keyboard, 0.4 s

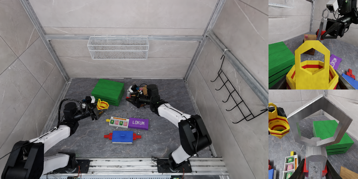R -27 668 498, -88 31 37, 38 -1 92, 31. L -193 678 435, 85 12 51, 52 -11 -84, 67. Camera 877, 1 76 65, 100 -1 0

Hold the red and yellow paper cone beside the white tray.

R> d30 r17 w47 e8 x2 L> x11
